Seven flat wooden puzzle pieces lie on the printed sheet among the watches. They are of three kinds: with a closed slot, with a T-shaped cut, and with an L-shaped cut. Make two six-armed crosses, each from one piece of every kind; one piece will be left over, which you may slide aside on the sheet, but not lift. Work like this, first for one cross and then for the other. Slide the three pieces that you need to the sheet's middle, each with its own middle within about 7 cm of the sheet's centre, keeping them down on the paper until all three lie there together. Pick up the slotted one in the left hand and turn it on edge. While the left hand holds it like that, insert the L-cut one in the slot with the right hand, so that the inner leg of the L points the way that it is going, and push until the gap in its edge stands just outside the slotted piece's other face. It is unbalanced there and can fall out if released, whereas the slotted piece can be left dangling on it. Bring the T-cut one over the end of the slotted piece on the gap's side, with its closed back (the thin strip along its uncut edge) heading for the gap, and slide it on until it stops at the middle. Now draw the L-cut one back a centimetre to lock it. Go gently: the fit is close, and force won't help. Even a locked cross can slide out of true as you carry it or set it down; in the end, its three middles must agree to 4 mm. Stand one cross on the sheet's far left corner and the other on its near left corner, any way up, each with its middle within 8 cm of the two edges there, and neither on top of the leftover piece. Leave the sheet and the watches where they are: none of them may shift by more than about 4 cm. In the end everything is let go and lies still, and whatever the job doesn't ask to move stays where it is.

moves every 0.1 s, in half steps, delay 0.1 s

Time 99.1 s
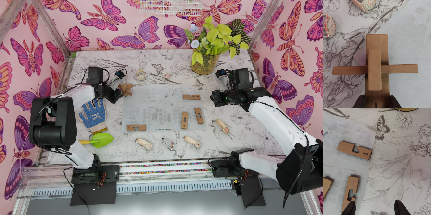C561 R565673360484583553596500529045 L450692376539580546577499436027

L499506494
L499506494
L499506494
L499506494
L499506494
L499506494
L499506494
L499506494
L508502495495498514490
L514498497492498529490
L516492499492498543490
L516492499490498551490
L514494497491496553490
L510494497491494553490
L508494497493492553490
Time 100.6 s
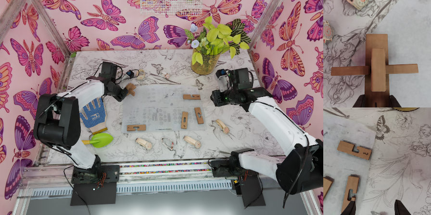C561 R565673360484583553596500529045 L455691376517589543573517434027

L508494497493492553490
L508496495493492553490
L508498495493492553490
L499502494493490537490
L497502494493490535490
